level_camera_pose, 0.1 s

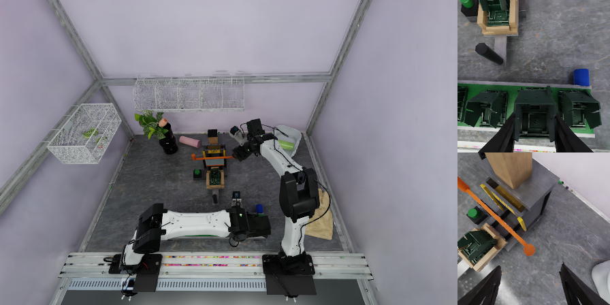R 36 710 588, -45 78 44, 70 -1 71, 71. L 14 773 284, -4 83 56, 100 3 3, 46. Camera 884, -1 77 63, 100 2 0
R509678397455578544570499571071 L504693321496583556600503503046

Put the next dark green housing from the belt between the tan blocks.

R506677393478582552589496545072 L498683323504582557600498496000
